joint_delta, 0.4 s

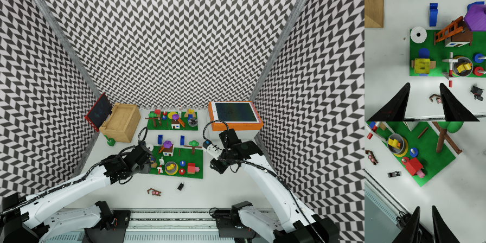R joints 15 67 57 -66 -15 -26, 206 -201 153, 15 31 -94, 70 -71 -12, 22. L joints -46 70 50 -47 -20 -36, 226 150 127, 47 -3 -88, -9 -100 -2, 54. Camera -47 -54 795, 64 1 -77, 0 -100 -1

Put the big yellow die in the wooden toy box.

R500500500500500500499 L528489474545510532501
